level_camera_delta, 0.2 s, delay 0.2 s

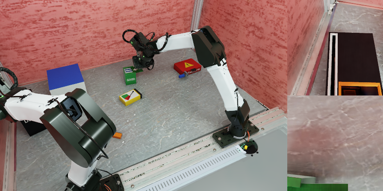R -25 612 923, -23 77 60, 93 -1 37, 18. L -469 477 508, -50 52 70, 81 0 58, 40. Camera 701, -1 67 74, 100 1 0

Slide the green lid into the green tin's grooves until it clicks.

R498499493498499499494 L500500500500500500501
